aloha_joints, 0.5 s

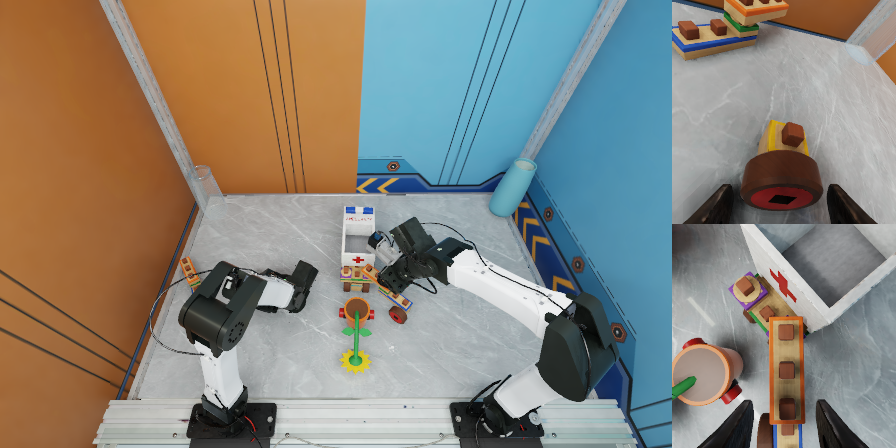R joints 35 90 69 -41 -5 -11, 307 -71 141, 35 34 -87, 73 -68 2, 45. L joints -27 107 45 -12 -59 -97, 340 296 27, 51 71 -49, 86 -36 38, 67. Camera -135 58 871, 65 1 -76, 0 -100 -1
[-0.471, 1.865, 0.785, -0.218, -1.034, -1.700, 0.71, 0.613, 1.569, 1.211, -0.710, -0.089, -0.188, 0.48]

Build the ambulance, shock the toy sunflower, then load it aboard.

[-0.571, 1.817, 0.850, -0.503, -1.046, -1.893, 0.71, 0.613, 1.569, 1.211, -0.710, -0.089, -0.188, 0.49]
